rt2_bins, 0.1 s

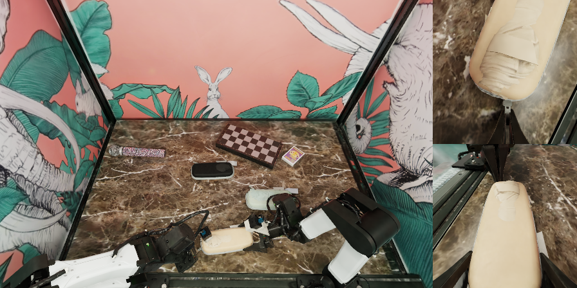R 151 -44 24, -13 89 -43, 99 14 -2, 77. L 103 126 18, 26 -45 -85, -87 -50 0, 4. Camera -133 55 895, 63 0 -78, 1 -100 0

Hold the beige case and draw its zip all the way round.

0 128 128 128 128 128 128 79 122 125 128 128 128 147 255
